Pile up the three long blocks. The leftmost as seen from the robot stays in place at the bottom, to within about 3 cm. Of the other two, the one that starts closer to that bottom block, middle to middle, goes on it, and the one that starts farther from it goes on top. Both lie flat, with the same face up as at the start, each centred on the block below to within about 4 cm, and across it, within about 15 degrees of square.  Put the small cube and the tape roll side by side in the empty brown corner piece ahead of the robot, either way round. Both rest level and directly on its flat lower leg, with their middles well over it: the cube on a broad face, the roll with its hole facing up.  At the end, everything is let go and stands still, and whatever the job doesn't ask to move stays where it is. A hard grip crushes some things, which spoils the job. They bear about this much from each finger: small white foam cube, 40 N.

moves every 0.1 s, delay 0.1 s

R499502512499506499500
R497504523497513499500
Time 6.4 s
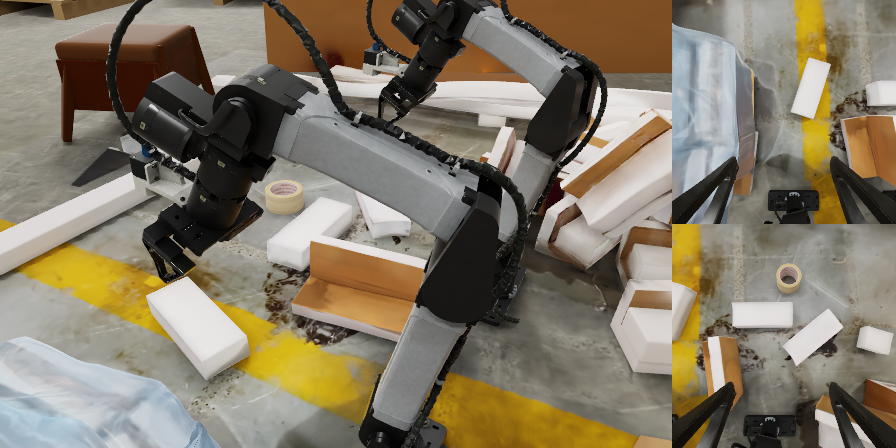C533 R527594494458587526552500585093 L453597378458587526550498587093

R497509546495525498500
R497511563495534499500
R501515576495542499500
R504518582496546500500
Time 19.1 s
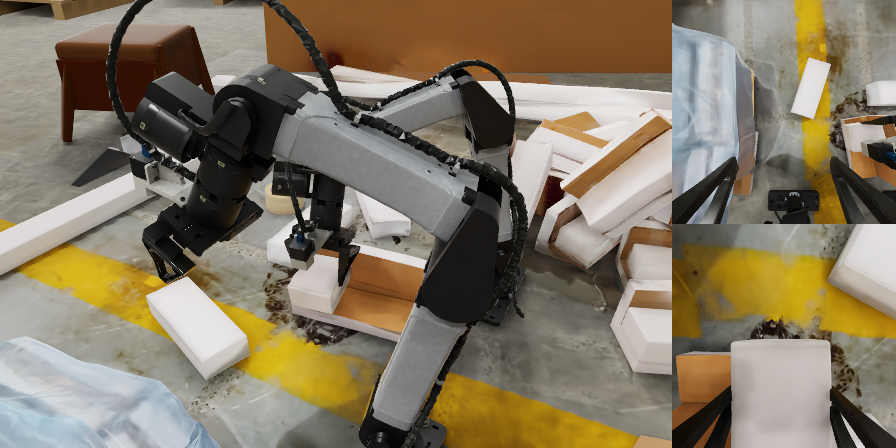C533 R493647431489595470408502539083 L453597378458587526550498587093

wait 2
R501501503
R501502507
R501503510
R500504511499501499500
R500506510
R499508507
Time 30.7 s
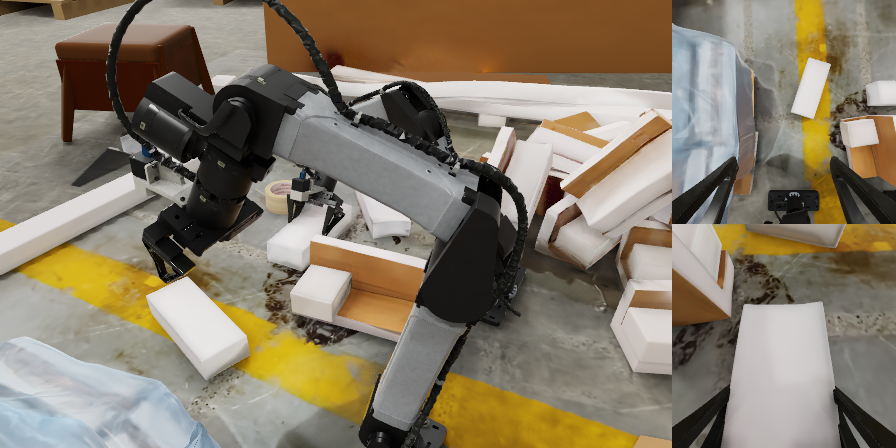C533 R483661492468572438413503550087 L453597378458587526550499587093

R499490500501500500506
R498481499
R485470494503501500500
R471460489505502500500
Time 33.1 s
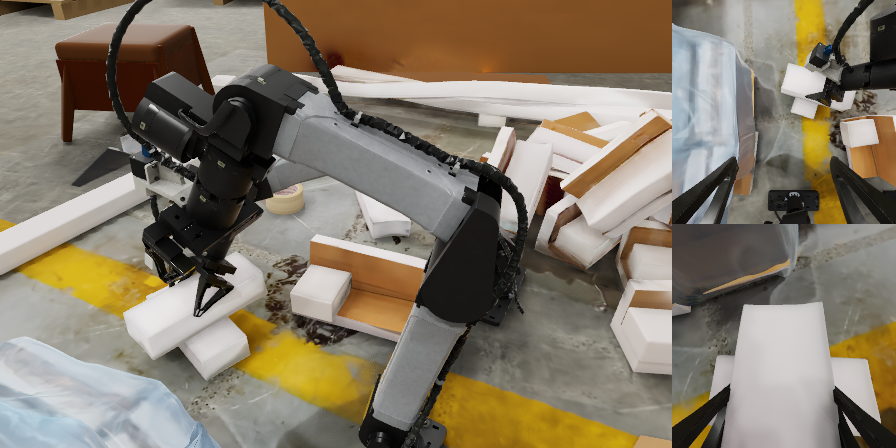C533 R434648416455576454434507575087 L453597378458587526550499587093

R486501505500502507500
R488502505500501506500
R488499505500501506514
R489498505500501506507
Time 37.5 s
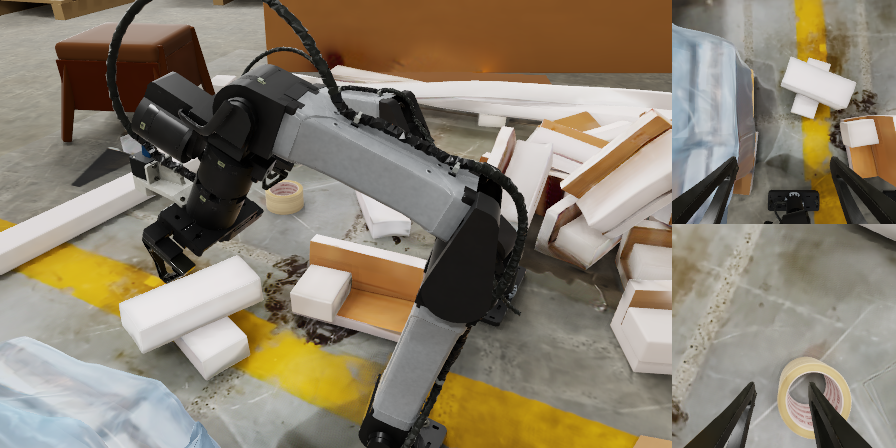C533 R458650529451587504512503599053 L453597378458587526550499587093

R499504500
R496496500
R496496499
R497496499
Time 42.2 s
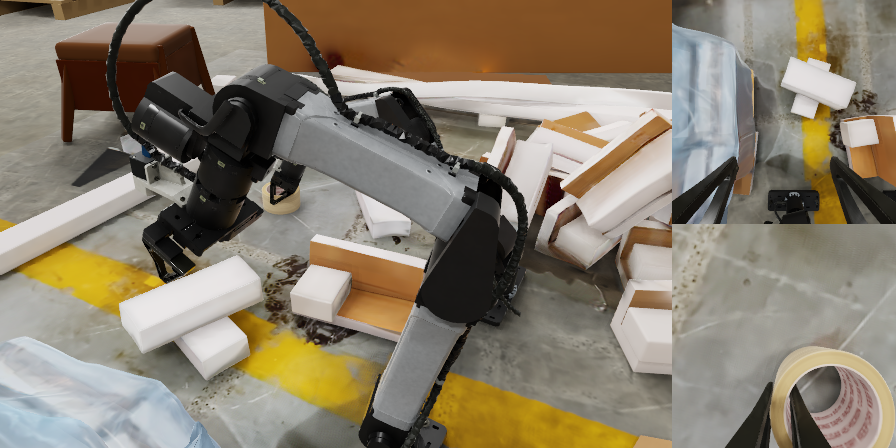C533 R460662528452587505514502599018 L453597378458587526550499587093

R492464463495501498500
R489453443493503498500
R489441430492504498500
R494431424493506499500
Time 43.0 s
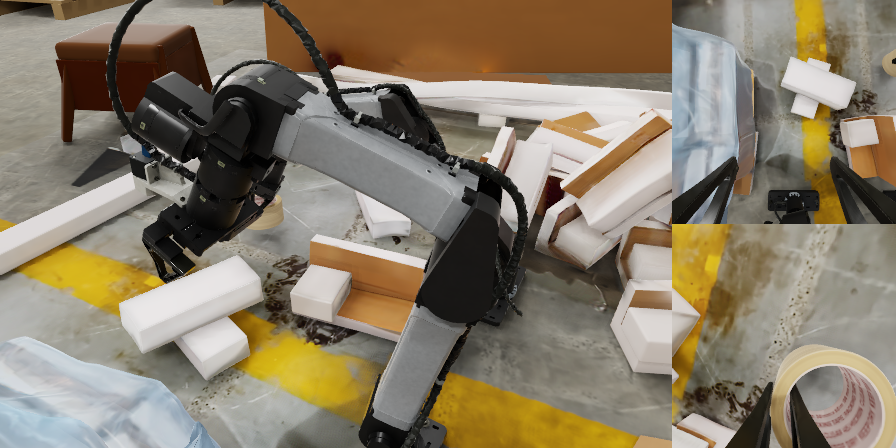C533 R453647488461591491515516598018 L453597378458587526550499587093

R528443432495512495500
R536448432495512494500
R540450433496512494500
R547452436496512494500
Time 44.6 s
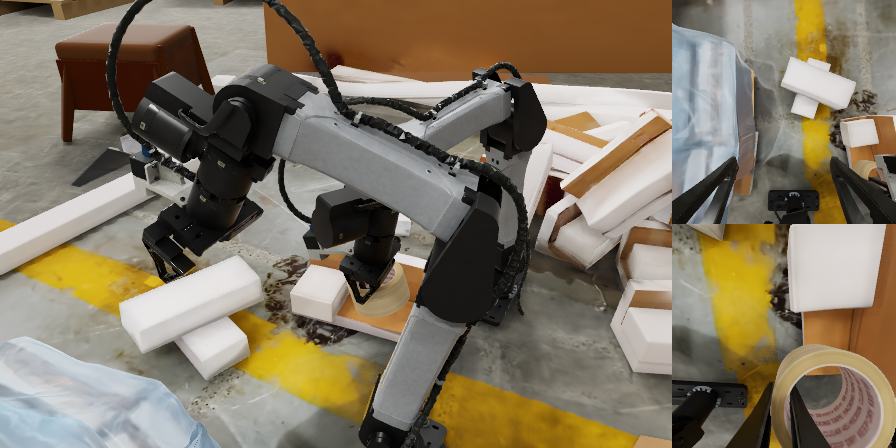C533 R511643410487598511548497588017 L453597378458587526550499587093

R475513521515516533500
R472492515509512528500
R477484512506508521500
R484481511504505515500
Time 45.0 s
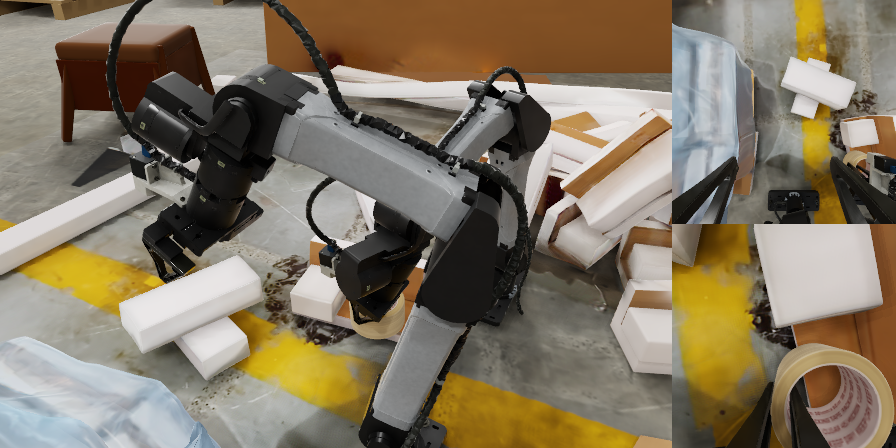C533 R509654413469591526558496581017 L453597378458587526550499587093

R489483512504504510500
R493485513504503508500
R495485514505503507500
R496486513504503506500
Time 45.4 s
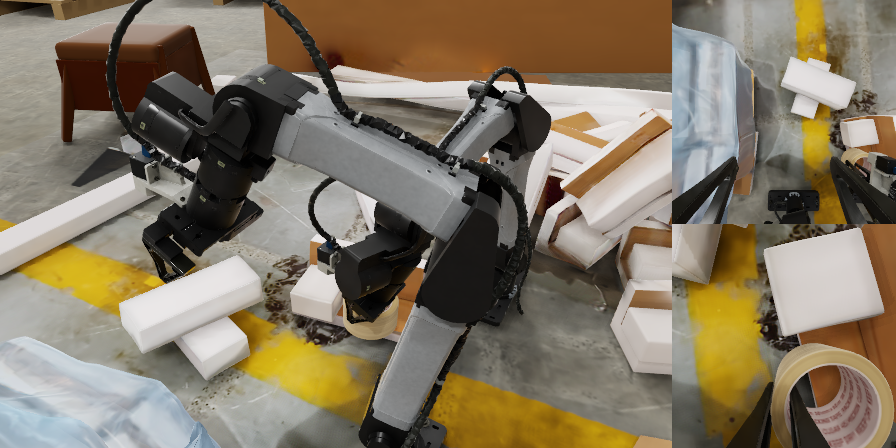C533 R507653413464589528560499580017 L453597378458587526550499587093

R497487510503502505500
R499492507502501503500
R501497504
R502501503
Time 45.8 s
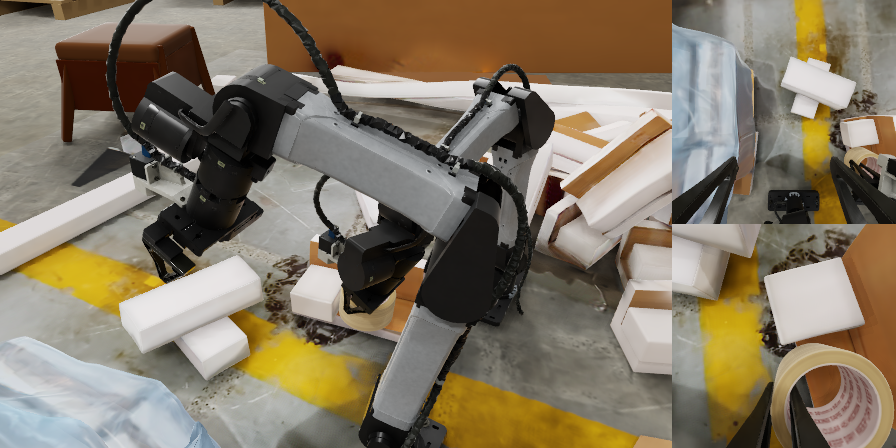C533 R505649414459586530561502579017 L453597378458587526550499587093

R502502501
hold
hold
hold
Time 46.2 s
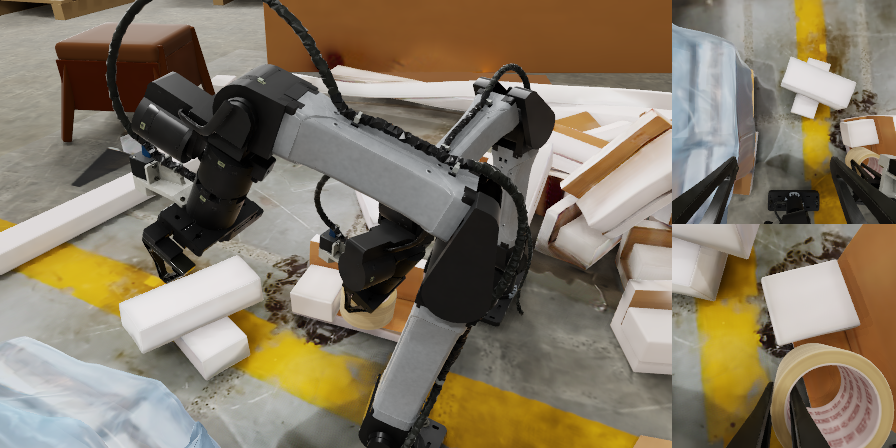C533 R506649415460586531561501579017 L453597378458587526550499587093

hold
R504502505
R507503510
R509504514
R507502513
R503502507
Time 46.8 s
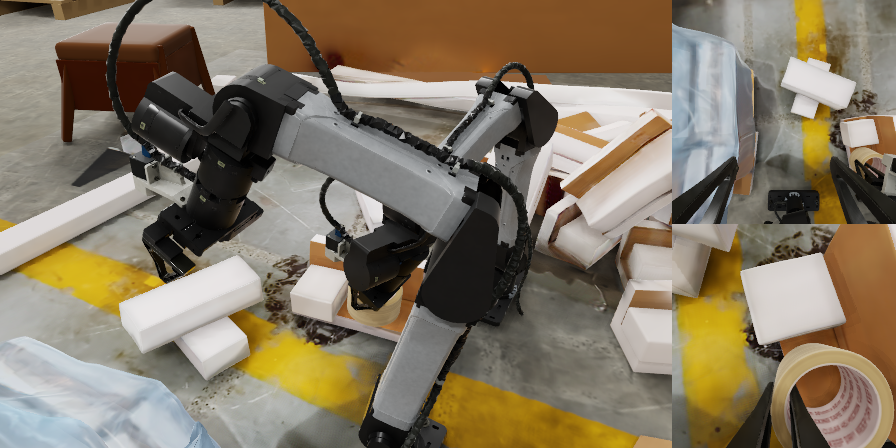C533 R509651419462587533562498578017 L453597378458587526550499587093

R500504501
R497507498
R497508497
R496508497
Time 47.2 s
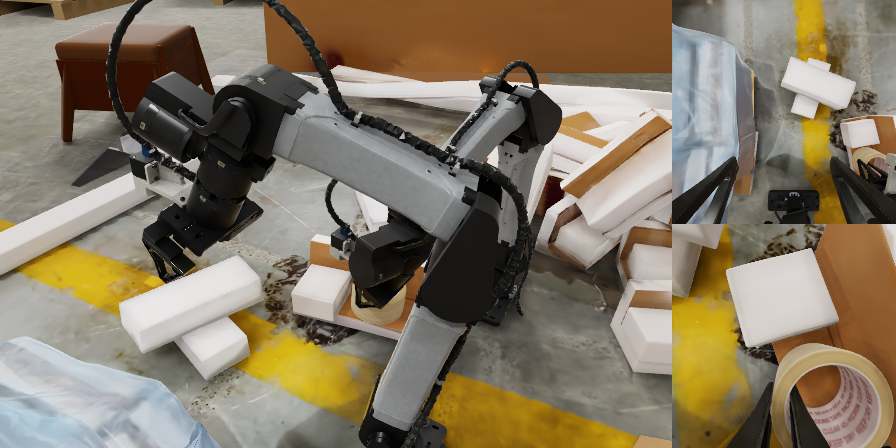C533 R511653421462586533563498578017 L453597378458587526550499587093

R496508497
R496507497
R496507496
R496506496499499500523
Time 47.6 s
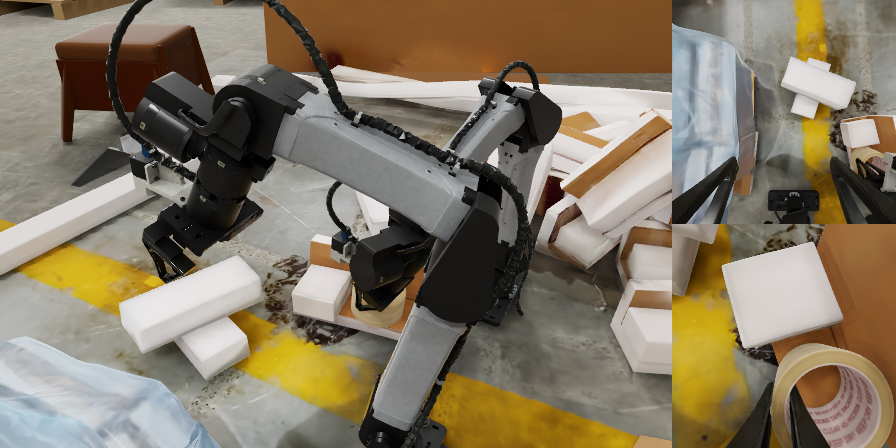C533 R511654421461586532563499578017 L453597378458587526550499587093

R496505497499499500522
R497505497499499499513
R497505497
R498505497
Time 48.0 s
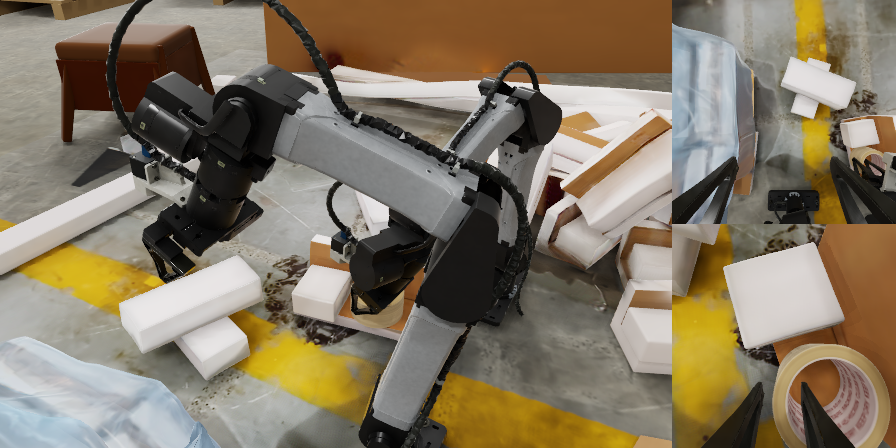C533 R510654421461586532563500578038 L453597378458587526550499587093

R498505497
R499504497
R499503498
R500501498
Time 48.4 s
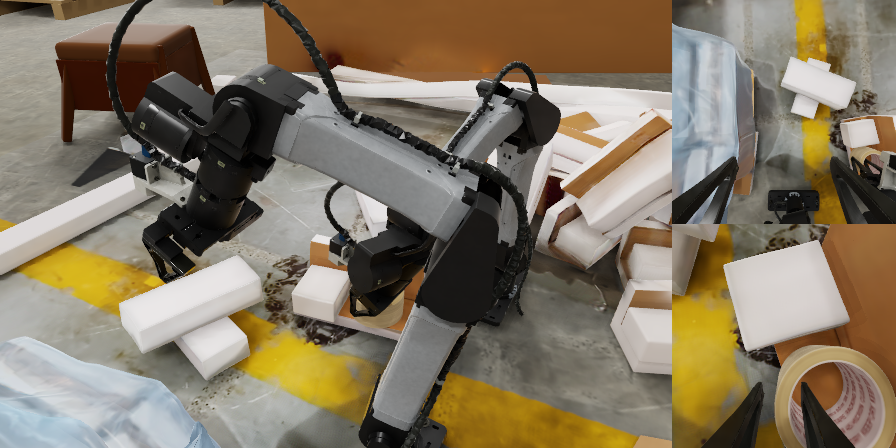C533 R510655421461586532562499578038 L453597378458587526550499587093

hold
hold
hold
hold
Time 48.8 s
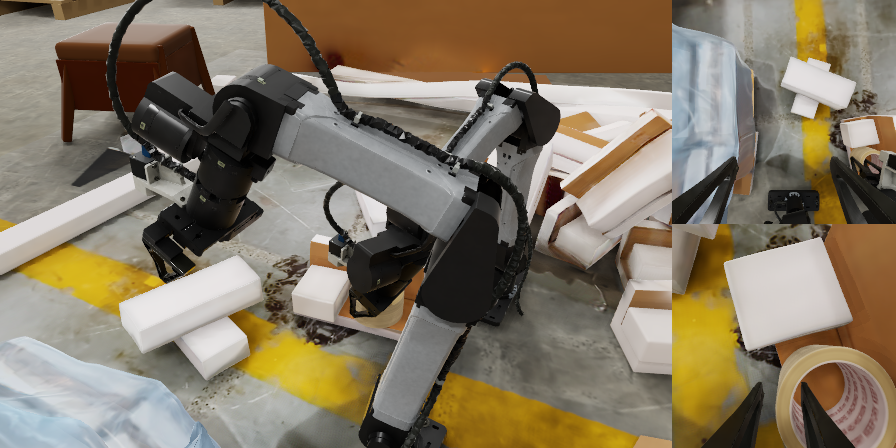C533 R510655421461587531562500579038 L453597378458587526550499587093

hold
hold
R500488500 L497487501501500503500
R500476500 L494475503503500506500
R498456501 L488451510506501513500
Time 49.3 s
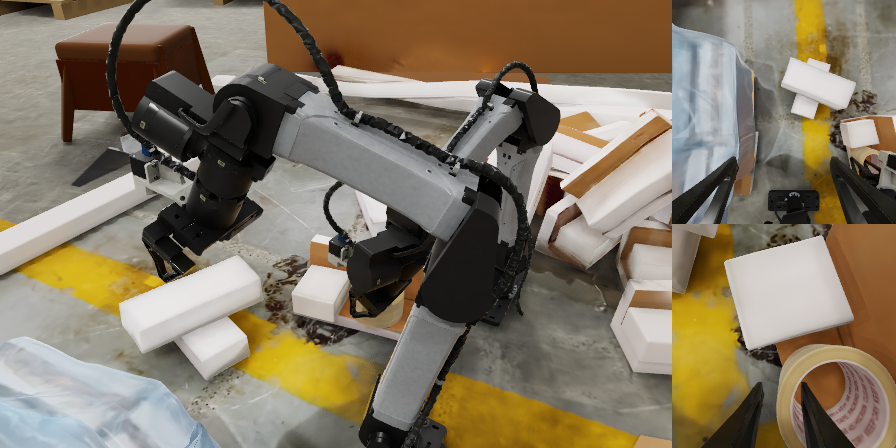C533 R510655420461587531562500579038 L453595379457586526550499587093

R497440504 L485437516508503517500
R495434523500503499500 L480439534509507518500
R494435543500506496500 L478448548509510516500
R497448565500508492540 L475472567508512511500
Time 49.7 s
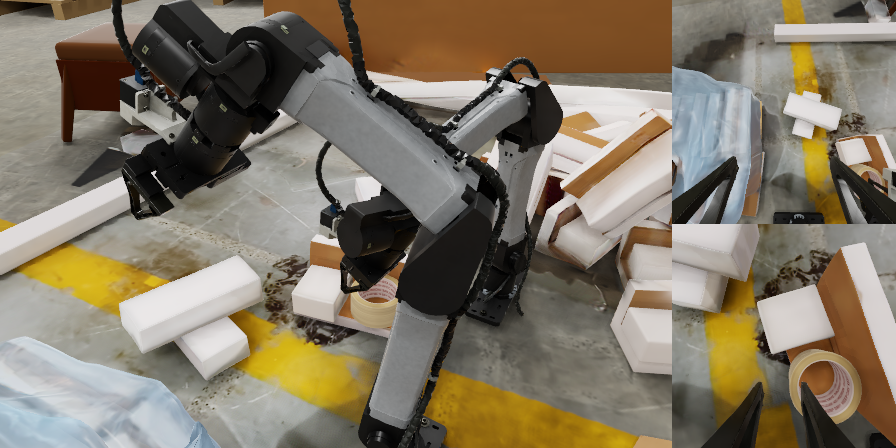C533 R505638422460587530564503577038 L447575385442573535554503584093

R501458575499508490540 L471486577507512508500
R509466578498506490536 L475501583506512506500
R513468576497505492516 L478507585505510506500
R519470573496504495508 L487512583505509505500
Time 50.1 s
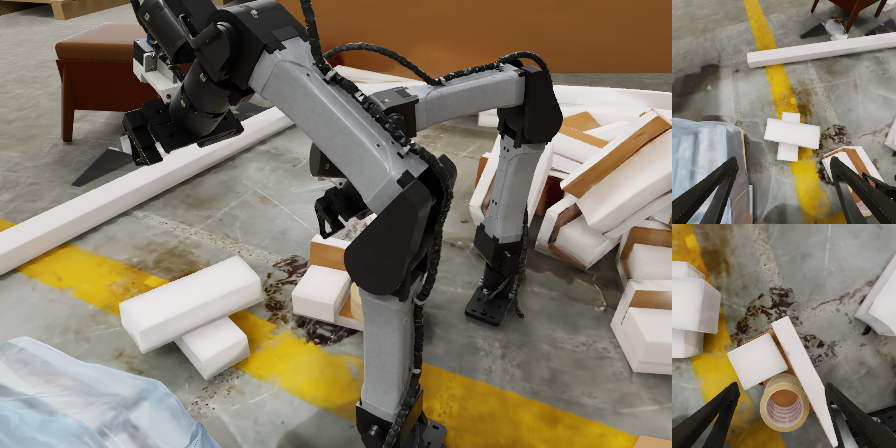C533 R502626448472590534576499565089 L442573411446569549569502573093

R522470571495503497500 L492515583505508505500
R529471568496502499500 L499520581505508504500
R532471566496502500500 L504524581504508503500
R539471561497501501500 L511530579503507502500
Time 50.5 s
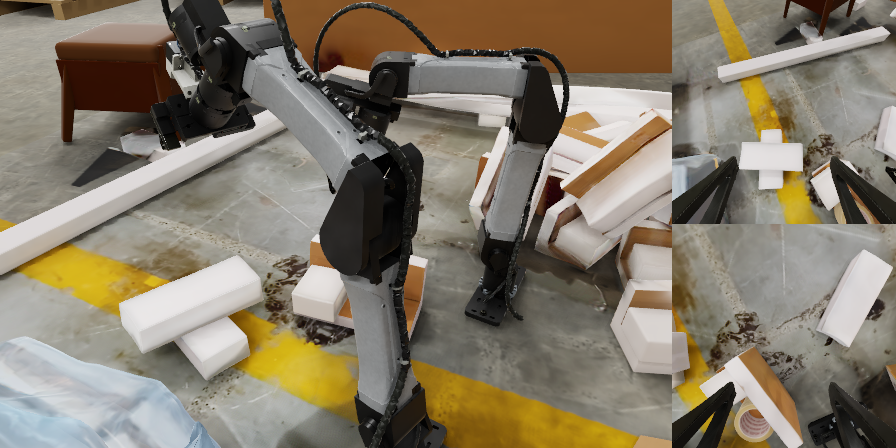C533 R508619475480592533584498555093 L444581437453567558578502562093

R542471559498501503500 L516532578503507502500
R549471553500501504500 L523534575503507502500
R552470549501501505500 L527534572503507502500
R557468542503500505500 L533536569504506502500
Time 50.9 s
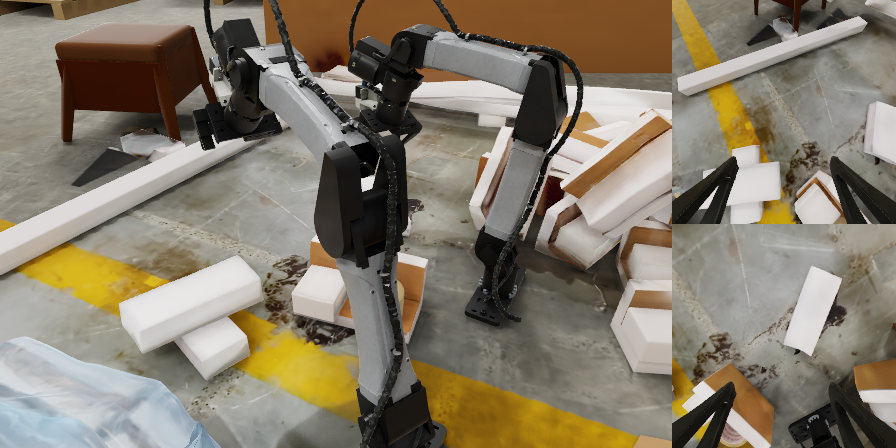C533 R524612498483593532590501544093 L453593462461567563586501551093

R559468538505500505500 L537537567504506502500
R563468530507500504500 L542539562503506501500
R565468525508500503500 L544539561504506501500
R562469516509500503500 L547540556503506501500
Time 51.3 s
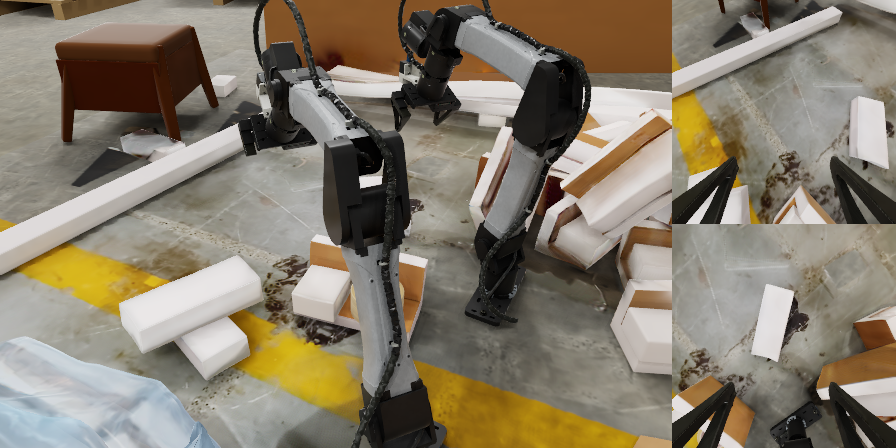C533 R546604514485592537594502534093 L469605482469567567591501541093

R557470510510499502500 L551542552503506501500
R542475503509497501500 L555543547503506501500
R530477499508496501500 L557545543503506501500
R512483497506494501500 L559546539503505501500
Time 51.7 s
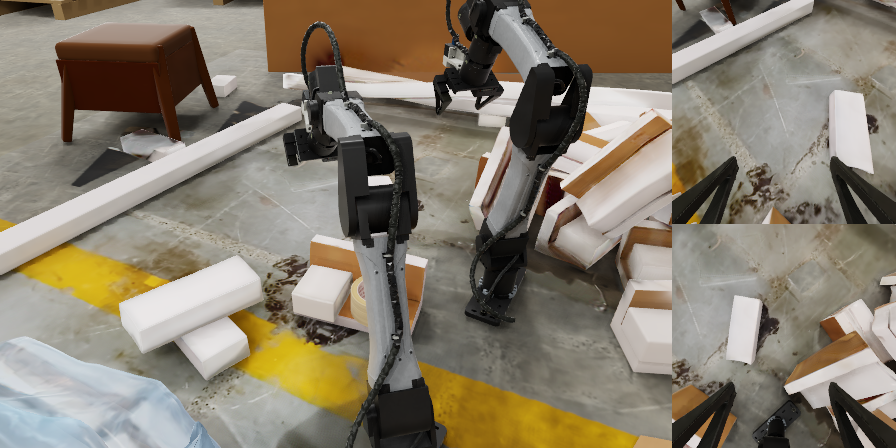C533 R568598520488589544597500526093 L489619497478568570595501530093

R501487496505494502500 L560546536503505501500
R495490496504495502500 L562549530503505500500
R495490496504496502500 L562550526503505500500
R496490497504498502500 L556552520503504500500
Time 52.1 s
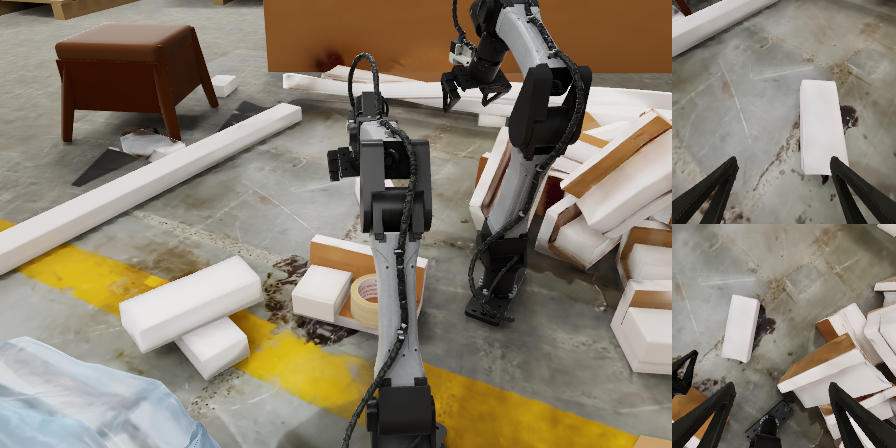C533 R570597520487589545595499530093 L512634507485568572598501519093

R496490497504498503500 L550553517504503500500
R497491497504499502500 L529547512504501501500
R498493499503499502500 L513539510504499501500
R499496500 L499522509504497501500
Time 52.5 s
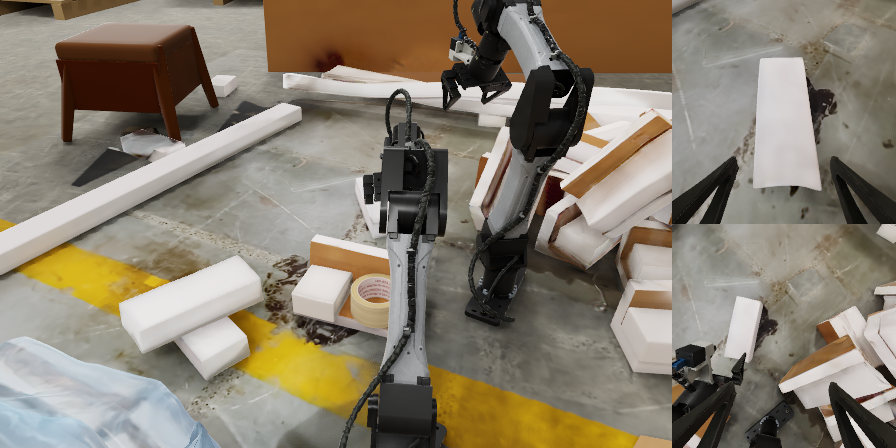C533 R569595518485587547595500531093 L530650510492568573599501511093

R499499502 L492510508504496500500
R500501502 L492504507504496500500
R500501502 L492505505503496500500
R500501502 L492507503501497501500
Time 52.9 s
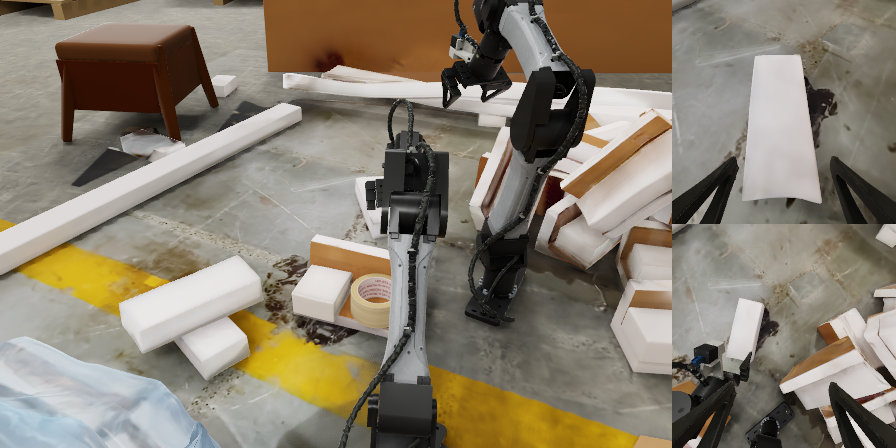C533 R569594518484586548595500532093 L531652511491566575599500511093

R501501502 L492508502501497501500
R500501502 L493508501
R500501502 L494508501
R500501502 L496506500
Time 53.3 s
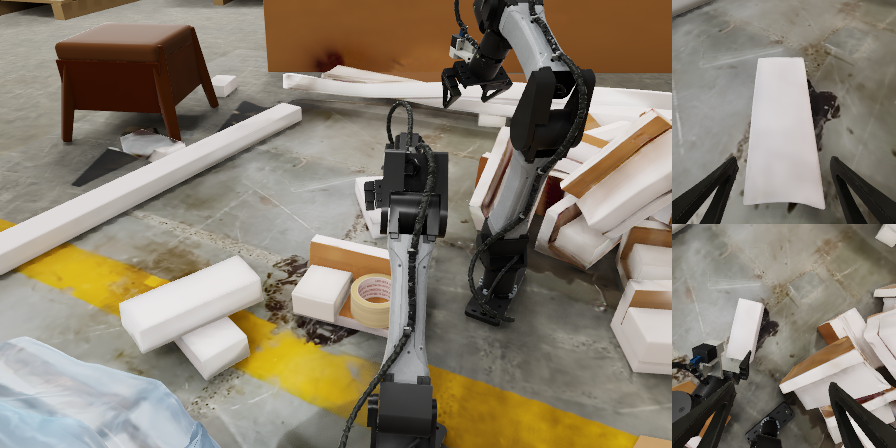C533 R569594518484586548595500532093 L530653512490565575599501513093

R500501502 L498502500
R500501502
hold
hold
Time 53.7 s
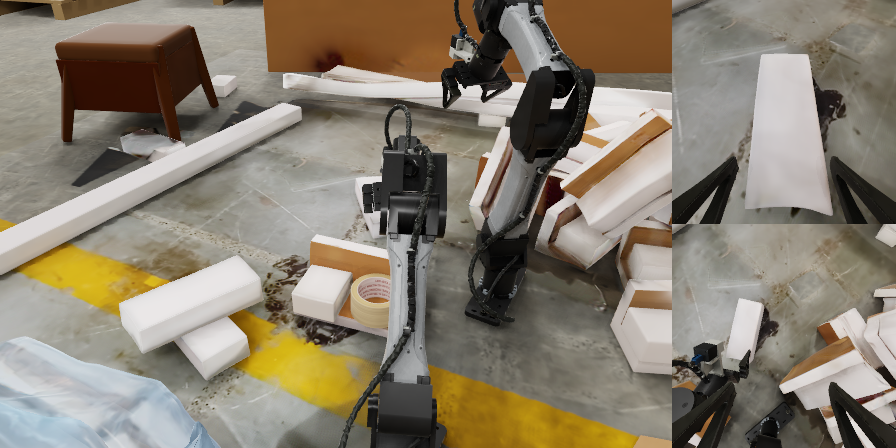C533 R569594519484587547595500532093 L529654512489565575599501514093

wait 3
L502501504500498500500
L503502508500497500500
L503505508500497500500
L504507505
L505504501
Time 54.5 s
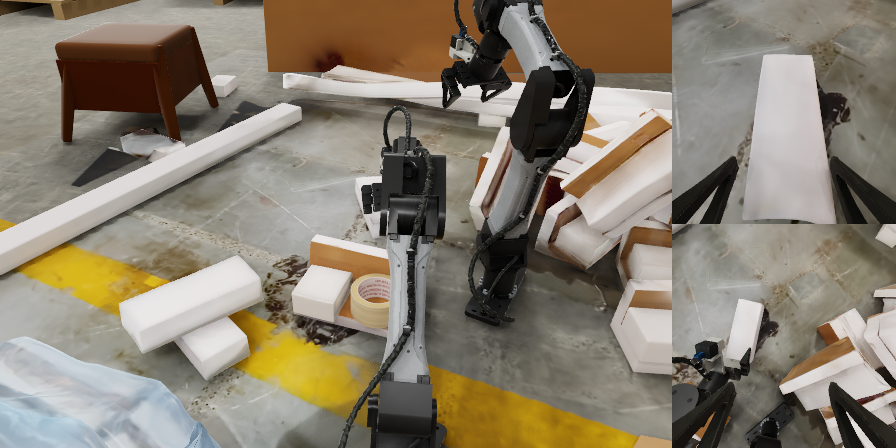C533 R569594519484586548595500532093 L528656513487565575599501517093

L505500501
L505499501
L505499501
L505499501
L506500501
L504499501
L503499501
L503499501
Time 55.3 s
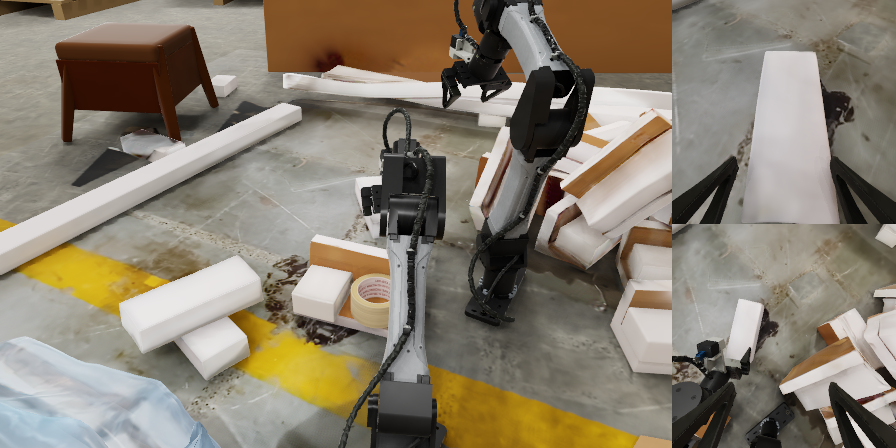C533 R569594519484586548595500532093 L528657513486565575598501518093

L502499501
hold
hold
hold
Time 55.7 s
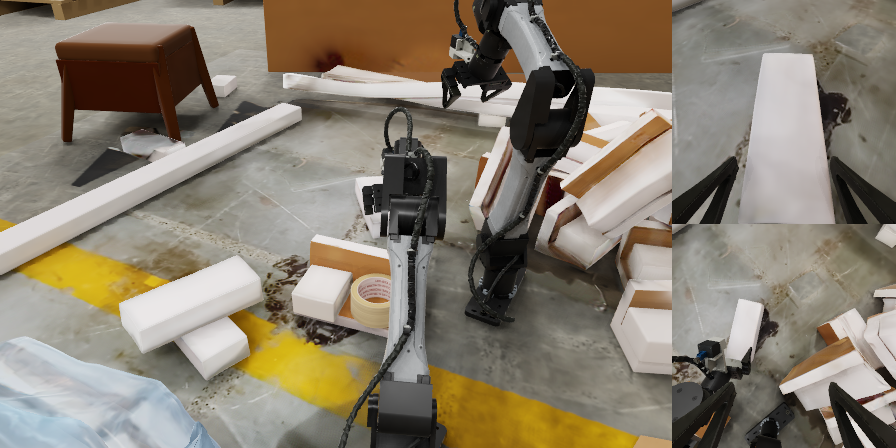C533 R569594519484586548595500532093 L529656514486565575598501518093

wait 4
L502500499
L504500499
L504500499
L503500499
L502500499
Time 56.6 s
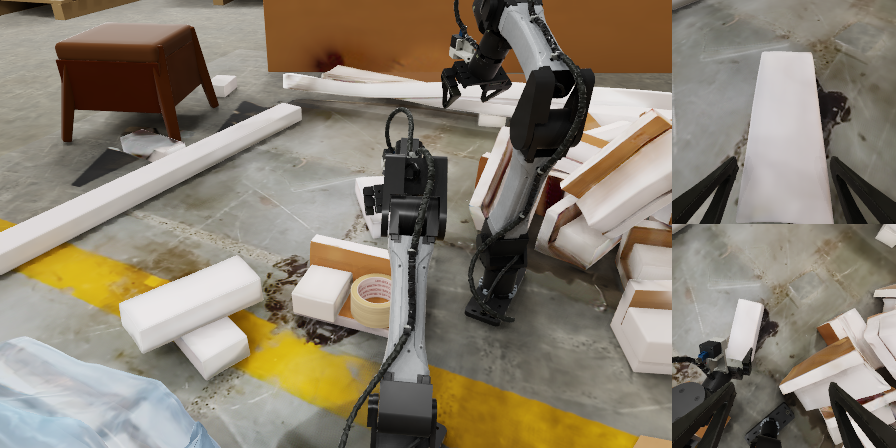C533 R569594519484586548595500532093 L529657513486565575598501518093

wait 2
L500511499
L500521499
L501522499
L501520498
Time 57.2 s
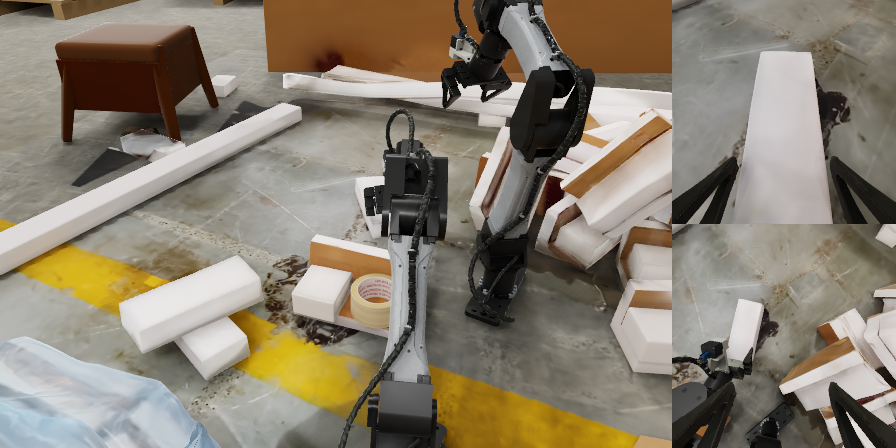C533 R569594519484586548595500532093 L530658513486565575598501518093

L501511499
L501503500
hold
hold
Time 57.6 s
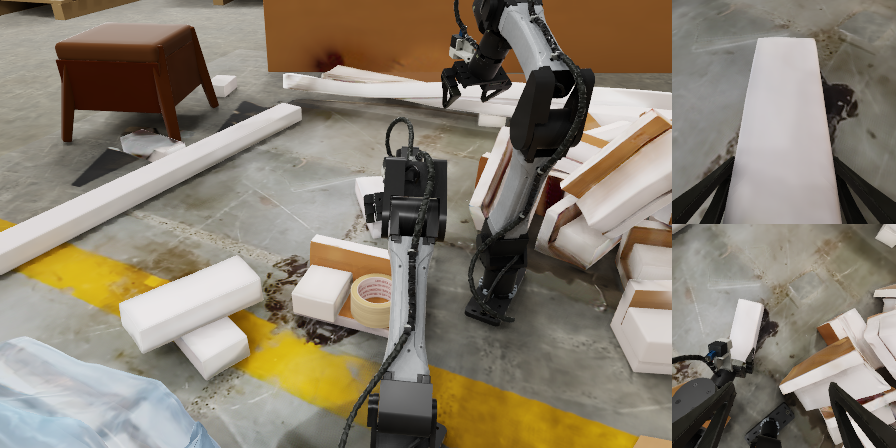C533 R569594519484586548595500532093 L530662513486566574598501518093

L500502499
hold
hold
hold
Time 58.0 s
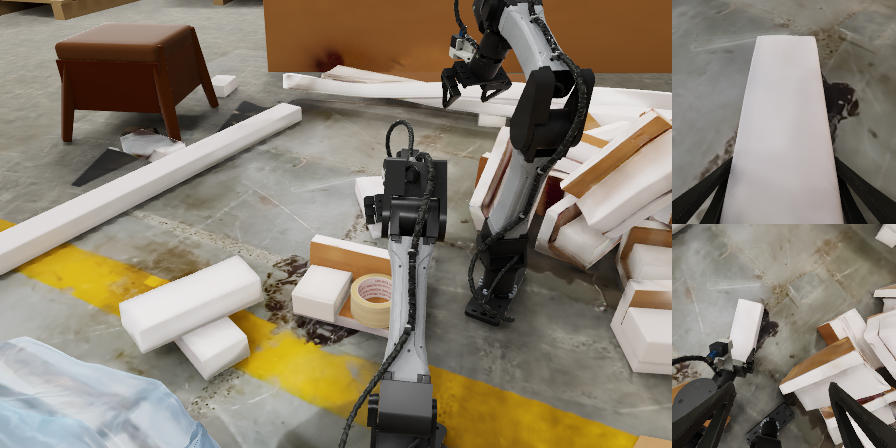C533 R569594519484586548595500532093 L530662513486565574598501518093

hold
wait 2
L500499500500500500495
L500499500500500500495
L500499500500500500492
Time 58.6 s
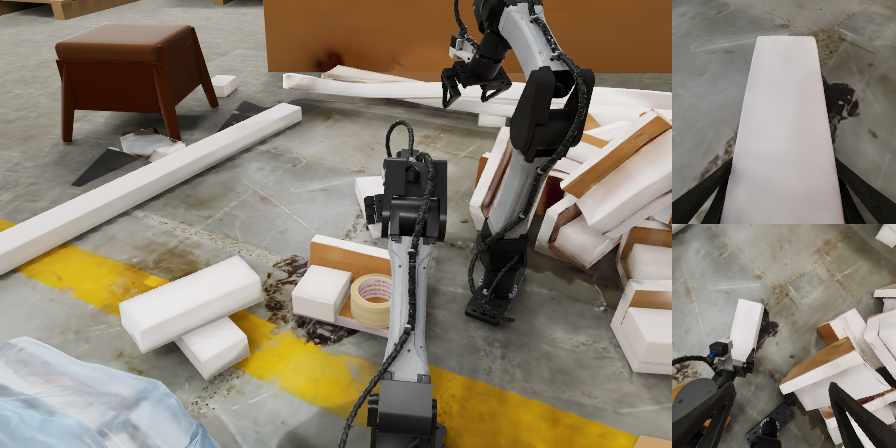C533 R569594519484586548595500532093 L530662513486565575598501518091

L500499500500500500492
L500499500500500500492
L500499500500500500492
L500499500500500500495
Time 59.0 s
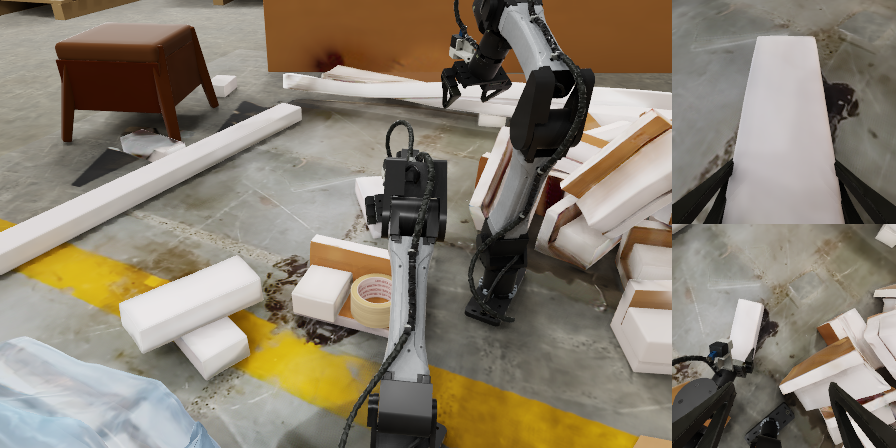C533 R569594519484586548595500532093 L530662513486565575598501518088

L500499500500500500495
L499487500500500500506
L499475500
L484462496499499500500
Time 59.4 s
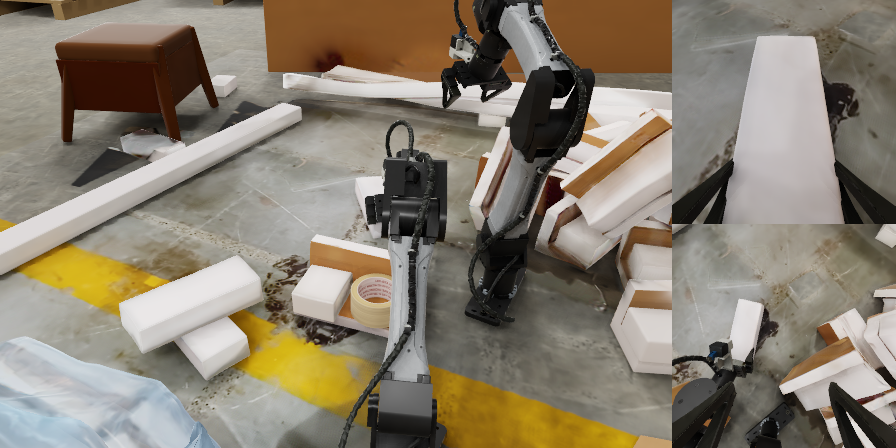C533 R569594519484586548595500532093 L530662513486565574598501518088

L468450493499497500500
L447442485500496500500
L426437481502494499500
L416441472503493499500
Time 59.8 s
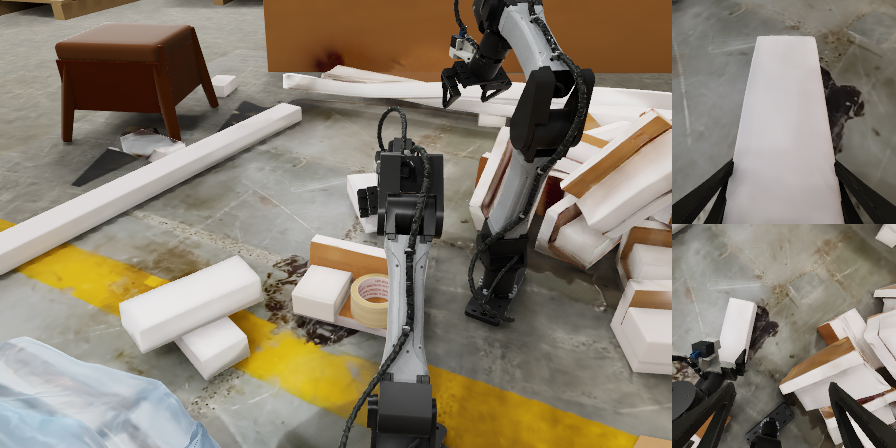C533 R569594519484586548595500532093 L521655510483568572598502521088

L418452464501494500500
L427464458499496500500
L435470455499497499500
L439471450500497499500
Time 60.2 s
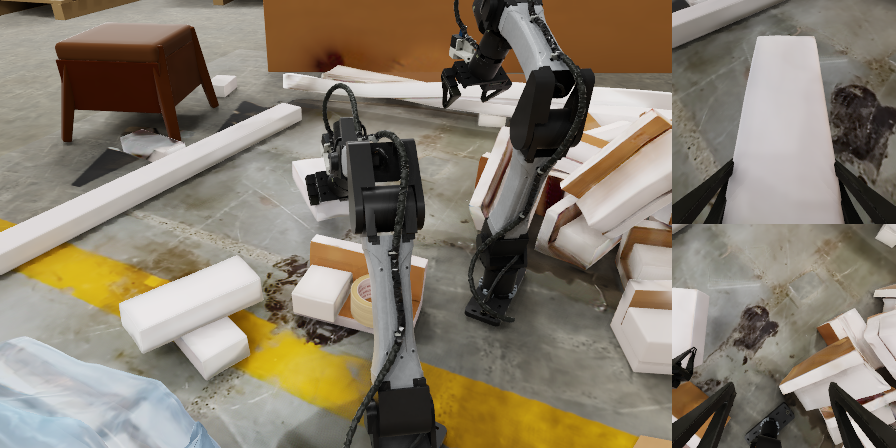C533 R569594519484586548595500532093 L492642499474567570594502533088

L440469446501497499500
L442468442502497500500
L445468439502497500500
L451472434502497500500
